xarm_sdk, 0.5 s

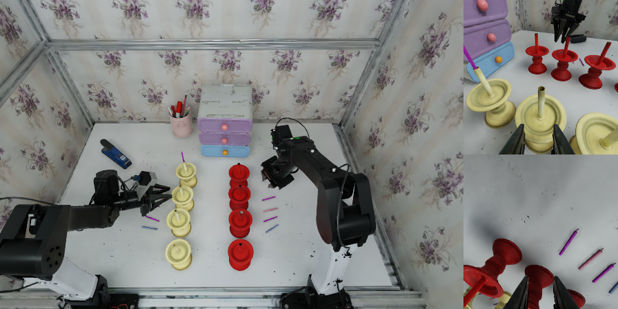R 372 -193 85, 16 24 -96, -78 -57 -27, 27. L 313 149 109, 37 -90 -25, -92 -38 1, 29. Camera -139 -54 861, 63 -1 -77, -1 -100 1
right.set_servo_cartesian([371.7, -192.6, 84.7, -164.3, 5.3, -52.4])
right.set_gripper_position(239)
left.set_servo_cartesian([313.1, 149.2, 108.9, 177.0, -75.3, -64.8])
left.set_gripper_position(263)

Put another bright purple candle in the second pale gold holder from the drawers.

right.set_servo_cartesian([360.6, -215.7, 61.0, -174.9, 16.1, -65.0])
right.set_gripper_position(250)
left.set_servo_cartesian([312.7, 150.0, 107.8, 175.7, -75.0, -63.4])
left.set_gripper_position(273)
